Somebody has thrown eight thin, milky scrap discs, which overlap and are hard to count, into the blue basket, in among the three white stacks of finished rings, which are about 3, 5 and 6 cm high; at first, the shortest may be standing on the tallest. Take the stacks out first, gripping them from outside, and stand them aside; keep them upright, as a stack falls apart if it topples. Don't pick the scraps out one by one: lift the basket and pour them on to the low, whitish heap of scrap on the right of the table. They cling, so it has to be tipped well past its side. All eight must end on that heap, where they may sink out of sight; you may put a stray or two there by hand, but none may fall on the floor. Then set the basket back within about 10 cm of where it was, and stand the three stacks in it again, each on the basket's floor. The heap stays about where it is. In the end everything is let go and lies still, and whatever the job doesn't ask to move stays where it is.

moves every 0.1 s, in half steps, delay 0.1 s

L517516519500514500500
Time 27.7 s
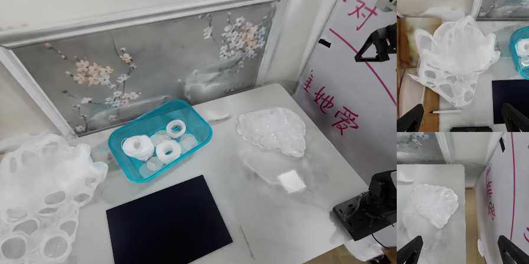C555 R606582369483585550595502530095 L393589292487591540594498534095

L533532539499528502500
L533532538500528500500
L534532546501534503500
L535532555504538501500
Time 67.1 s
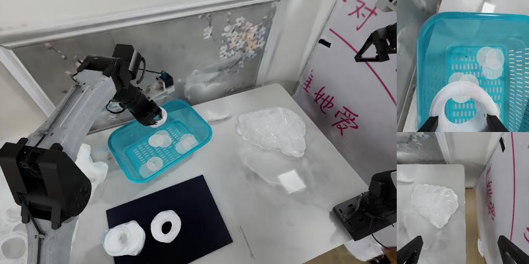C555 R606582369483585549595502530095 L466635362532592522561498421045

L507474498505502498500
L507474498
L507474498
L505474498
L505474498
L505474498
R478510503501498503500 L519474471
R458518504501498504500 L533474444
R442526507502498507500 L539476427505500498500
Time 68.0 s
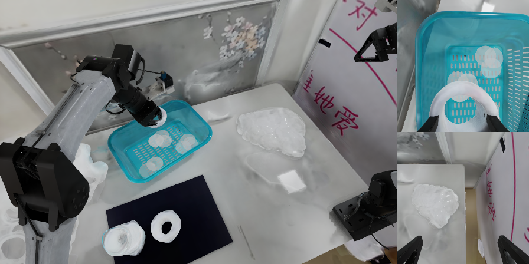C555 R604584369482586548595503532095 L466635357531593519561496420045

R437522509504500508493 L552474434511500498500
R438518512507502509493 L551484440511498498500
R441516515509504510500 L544496444509494499500
R441516515509504512500 L537500443506492500500
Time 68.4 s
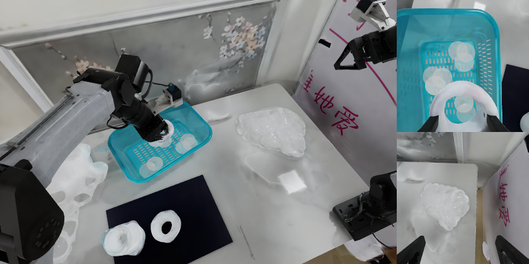C555 R592589369476585546593506536089 L475631343534592520557497418045

R441516517509504512500 L536500441506492500500
R439516516509504512500 L537498439506492500500
R438516518509504510493 L538496437506492500500
R436518517509504510493 L539496438506490500500
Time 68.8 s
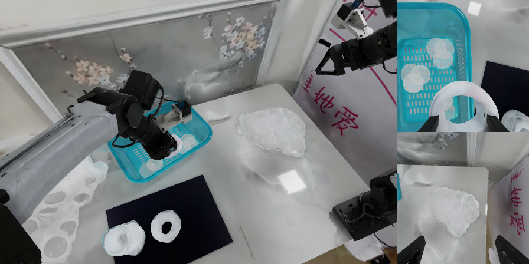C555 R583593369472584547592510538086 L481631330534592520557497418045

R438520520507504509500 L537498439506490502500
R437524522507504511500 L536500436506490502500
R436526524505504510500 L534502436504490501500
R435526521505504510500 L532504435504490501500
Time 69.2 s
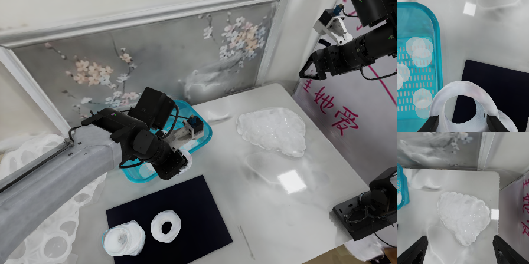C555 R573597370467582548591513539082 L488630317534592521557498418045

R431524522507502511492 L533516438504490501500
R431526522507502511492 L532528439504488501500
R433524521507502511500 L529538443504488501500
R433524521507504511500 L524552456504488501500
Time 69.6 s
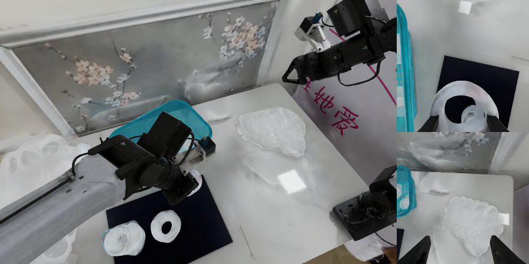C555 R562602372463580547589517542075 L494634304533592520556498417045

R433522521507504511500 L522564470506488500500
R431524520507502511500 L520572480507488498500
R425528520507502511493 L517574489507488498500
R419532520507502511493 L517572500510490497500
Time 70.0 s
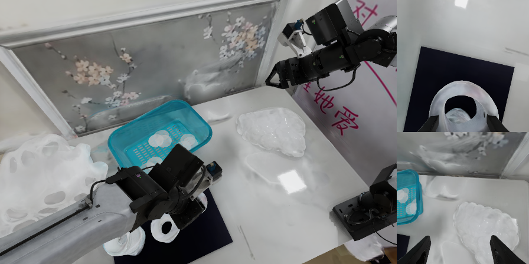C555 R552606373459578547588520543072 L496645296532593519557497418045

R432524518507502511500 L513556511510490497500
R431524520507502511500 L510562514507492498500
R427524520508502513500 L505568515504492499500
R434522517507502511500 L504562512504492501500
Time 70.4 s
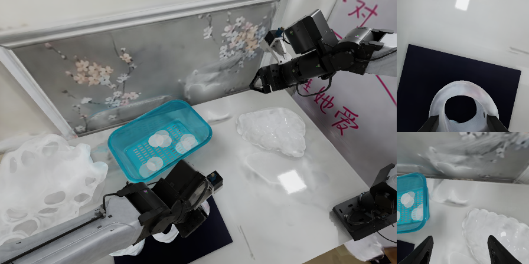C555 R541611374455576547586523545069 L498652296534591522558498418045

R428526517507500511493 L501554509503494503500
R426526518506500513493 L501540509504494501500
R434520517507502511495 L501532509504494501500
R426520516506500513495 L498530506501494503529
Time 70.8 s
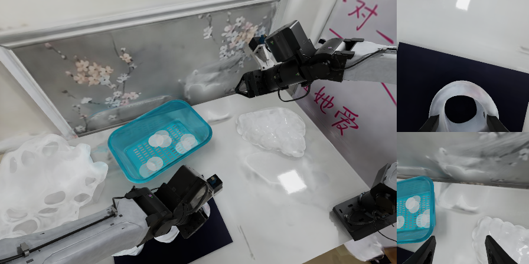C555 R531618375451574546584526547062 L498656297535591523558498419045

R419514518508500513500 L497526503501494504529
R427506518510502514500 L496526501501494504517
R420506520509500516500 L494526500500494506500
R416504521510500519500 L492526499500496506500
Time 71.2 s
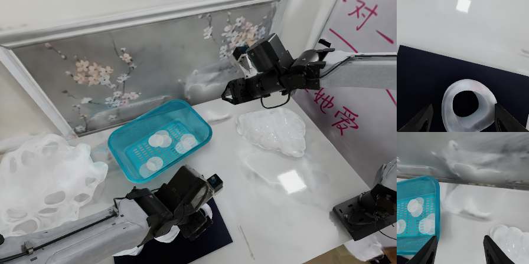C555 R522624375449573545583528549059 L499656297536590524558498419072

R425498524511502517500 L492526499498496506500
R427506520509500516493 L488496493497494508500
R429510521509500516493 L483468488497494508500
R431508522509500516500 L482450485497494508500
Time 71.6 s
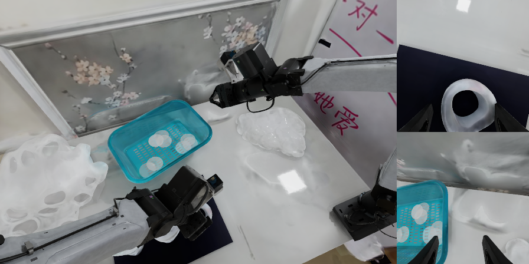C555 R512628377445570545580531551053 L498656296534591522559498419072

R436514519507500515500 L483426483501496504500
R443510516507500515500 L483422481501496504500
R447506517507500515500 L477436475499496508500
R459496513506500513500 L480462480497494509500
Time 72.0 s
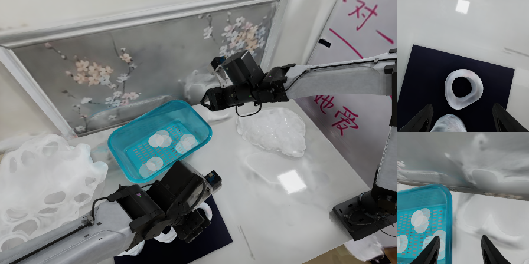C555 R506633379442568546579533551053 L497643294535591523558498419072

R462496512506500513500 L477478477496494511500
R465496509506500513500 L477484477497494509500
R465498509505500510500 L478482477497494508500
R468502507505498510500 L481478482500494506500
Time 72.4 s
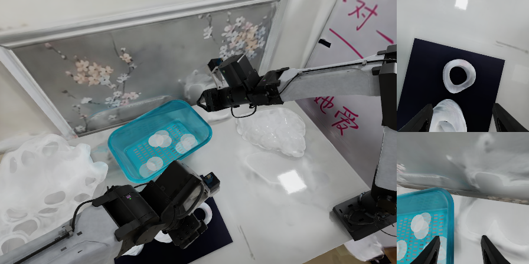C555 R503635380440565547578534552052 L494639289533592521558498419072

R470500506504498508500 L483484488500494506500
R471496504503498510500 L484488490500494506500
R473496505504498508500 L488488491501494504500
R473496505504498508500 L490486492502494505500
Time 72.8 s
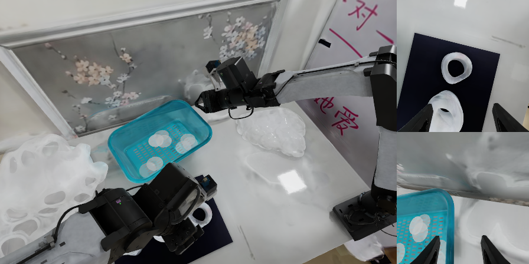C555 R502637381440565547578535552052 L492637287532593520558498419072

R473498505504500508500 L490486492503494503500
R475496504504498508500 L491488497502494505500
R476494502504498508500 L493494502503494503500
R478492501504498508500 L494498504501494504500
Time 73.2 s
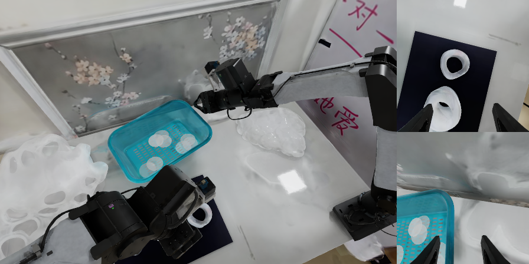C555 R501638382440564547578535552052 L491635285532593521558498419072

R478492501504500508500 L498498506503494503500
R480494501502500505500 L498498506503494503500
R481496500 L497498508503494503500
R483496500 L497498508503494503500
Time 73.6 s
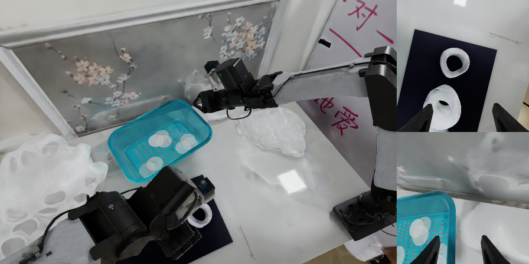C555 R501637382439563547577535552052 L491635285531593520558498419072

R484496498 L497498508503494503500
R483496500 L499498508503494503500
R484496498 L499498508503494503500
R484496498 L499498508503494503500
R484496498 L499498508503494503500
R484496498 L499498508503496503500
R484496498 L500498506
R483496500 L500500506
R489496502 L499502504
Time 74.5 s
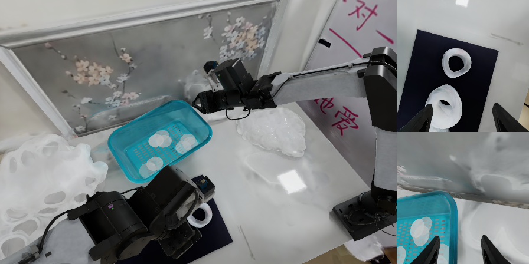C555 R499637381438563547577536553052 L491635285530593522559499420072

R493494502
R497496503
R497496503
R497496501
R497496501
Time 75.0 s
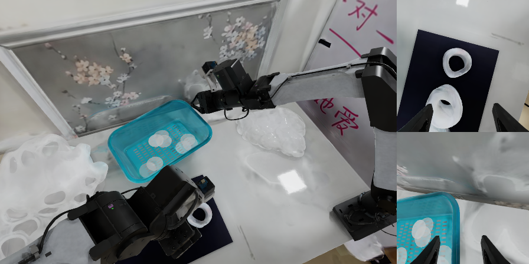C555 R499637381438563547577536553052 L491635286530593522560500420072

R497496501
R497496501
R497496501
R499496502
hold
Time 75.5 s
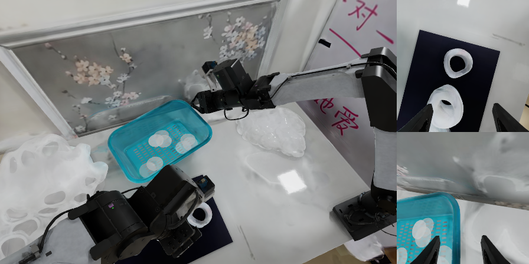C555 R498637381438562547577536553052 L491635286530593522560500420072

hold
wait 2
R485518495
R472538490
R462554493
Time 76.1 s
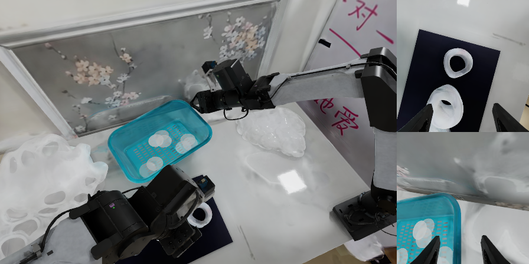C555 R496638381437562547576537553052 L491635286530593522560500420072

R463562502
R474546512
R481528519504506501500
R490508516503506503460
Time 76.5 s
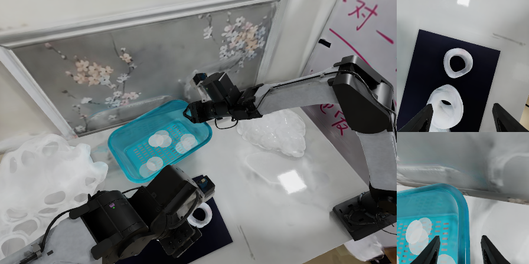C555 R491648380437563545576537554052 L491635286530593522560500420072

R496500511504506501460
R500498506504506501466
R504504506503504499486
R504506506503504499488
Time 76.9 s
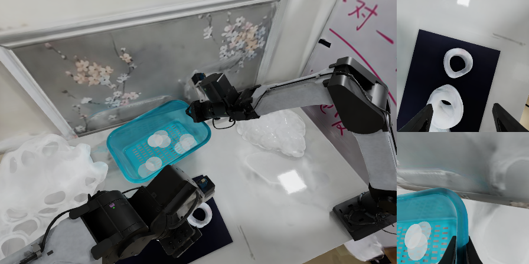C555 R490647381436562546576538553012 L491635286530593522560500420072

R504504506503504499488
R504504506503504499488
R516470502
R529434496
R550402497504504495490
R570372500509504493490
R591358512518502485490
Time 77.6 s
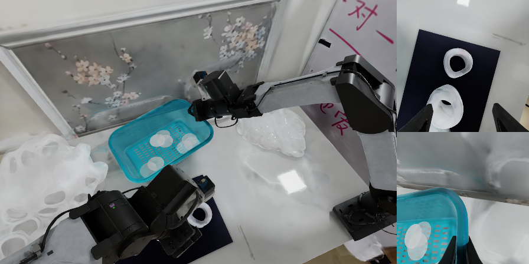C555 R494641379439564546577535553012 L491635286530593522560500420072

R609366522525502477490
R630388534528504470490
R640410538528504463490
R641420534528502459490
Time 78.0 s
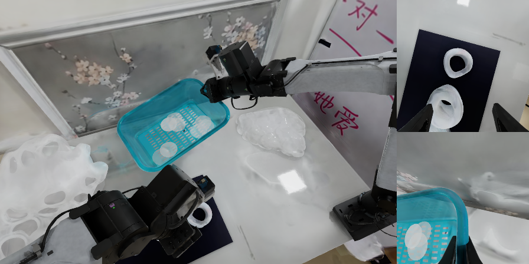C555 R508620384444562555580522556012 L491635286530593522560500420072

R638416531528500459490
R639414527529500460490
R639408527531500460490
R630418523530498464490
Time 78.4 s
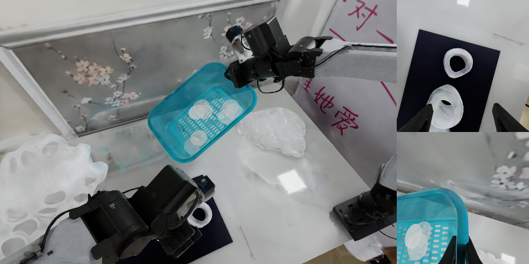C555 R526608389455564563581500558012 L491635286530593522560500420072

R618432519527498467490
R609446516524498470490
R579468505515498476490
R579472505514496478490
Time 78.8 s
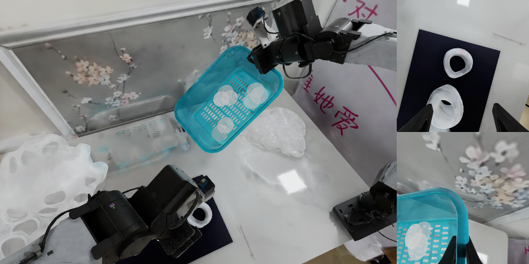C555 R541599393463561570580482558012 L491635286530593522560500420072

R585468507517496476490
R601462509521494476490
R583462506519496483490
R579462505519494483490
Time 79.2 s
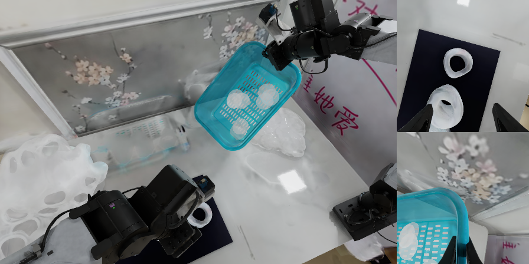C555 R553596396469560574577470557012 L491635286530593522560500420072

R577466504519492481490
R589468507523490478490
R573470505518492485490
R568462505522492487490
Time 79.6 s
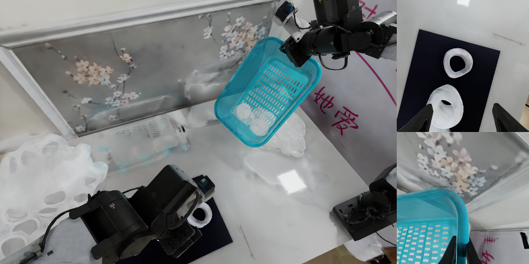C555 R565593398474558577572459556012 L491635286530593522560500420072

R568460507524488485490
R576464506523488483490
R566466507520490486490
R552464504521490488490
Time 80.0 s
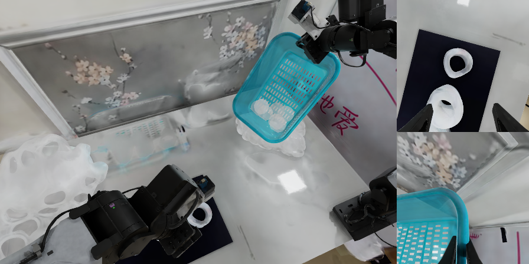C555 R576590400476555580567449554012 L491635286530593522560500420072

R540470502519488490490
R537474498516490491490
R539472499515492493490
R533472497515492495490
